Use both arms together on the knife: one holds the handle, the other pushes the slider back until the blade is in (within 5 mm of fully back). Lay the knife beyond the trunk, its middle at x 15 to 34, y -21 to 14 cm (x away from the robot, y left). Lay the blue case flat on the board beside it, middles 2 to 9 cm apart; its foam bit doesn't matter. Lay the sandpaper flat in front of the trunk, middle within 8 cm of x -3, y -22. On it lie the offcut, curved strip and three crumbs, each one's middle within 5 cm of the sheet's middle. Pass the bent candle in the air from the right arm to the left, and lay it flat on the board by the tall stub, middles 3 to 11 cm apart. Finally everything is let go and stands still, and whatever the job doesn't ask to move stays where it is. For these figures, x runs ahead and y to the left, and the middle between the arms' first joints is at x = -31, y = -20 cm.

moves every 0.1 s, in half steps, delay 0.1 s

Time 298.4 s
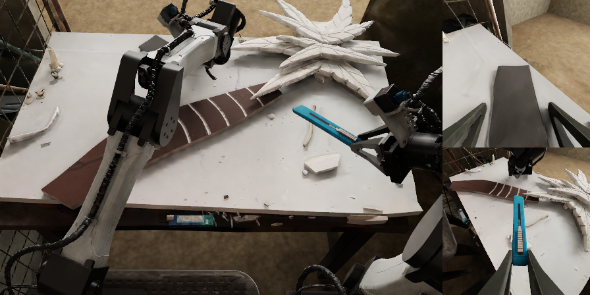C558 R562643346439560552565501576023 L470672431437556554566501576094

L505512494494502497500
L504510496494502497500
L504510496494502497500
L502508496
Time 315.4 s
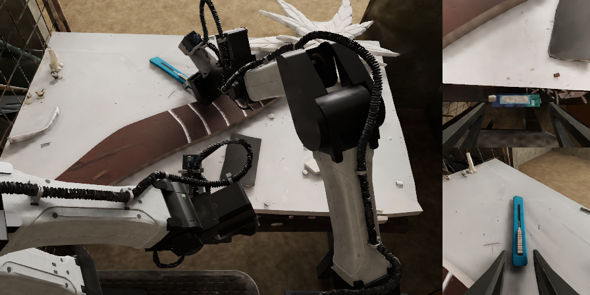C558 R484671405439560551565501576041 L491672321499587549600501501094

R502420496 L489532491
R507390495500504498500 L487528491
R506358499 L489524491
R527352494506518501500 L487524491
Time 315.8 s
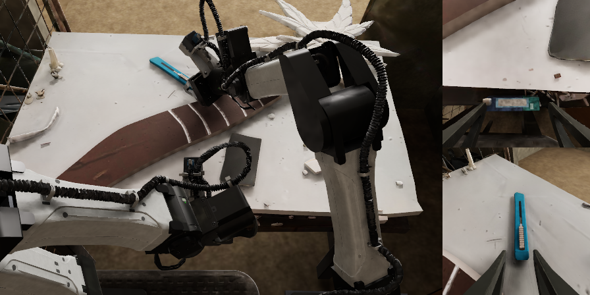C558 R485668404440563549565503576041 L491674321500587550600499501094

R546368482504530500500 L485526491
R550406476500530498500 L485526491
R566450462494536495500 L483526488497500506500
R578480457492544495500 L481528486495500506500
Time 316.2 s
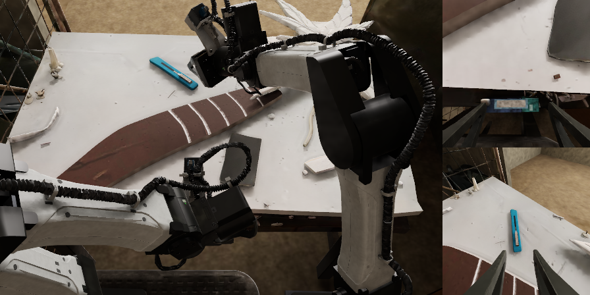C558 R489651403445560559573501568041 L491674322501586551600498501094

R566488462492536495500 L481528486495500506500
R567470470498540498500 L481528486495500506500
R570452476504544500500 L481528484493500505500
R558450477506536501500 L481528484493500505500
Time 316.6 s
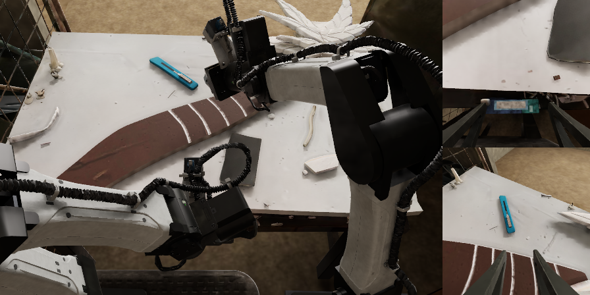C558 R499655395459566562584502554041 L491674322501586552600498501094

R562450477508538501500 L481528484493500505500
R570454476506544501500 L481528484493500505500
R560460479506536501500 L481528482492500505500
R564456478506540501500 L481528482490500505500
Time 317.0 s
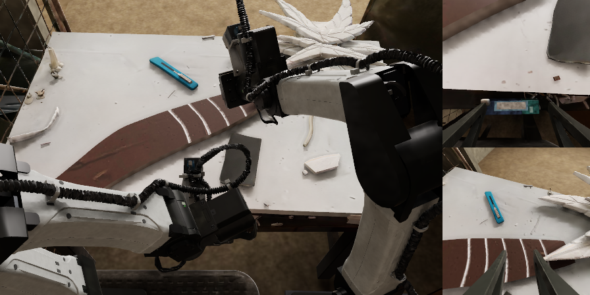C558 R509654390472568568593501537041 L491674322501585553600498501094

R575460472504544498500 L481526482490500505500
R565464474504538498500 L481526482490500505500
R571468468502540498500 L484526480490500505500
R582474461500546498500 L484526480490500505500
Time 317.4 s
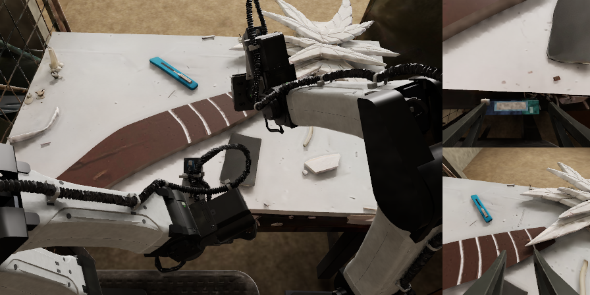C558 R516652387484567573598501521041 L491674322501585553600498501094

R569480464498538498500 L481528482490500505500
R578480461496542496500 L481526482490500505500
R588480458496546496500 L481526482490500505500
R578484461494540495500 L484528480490500505500
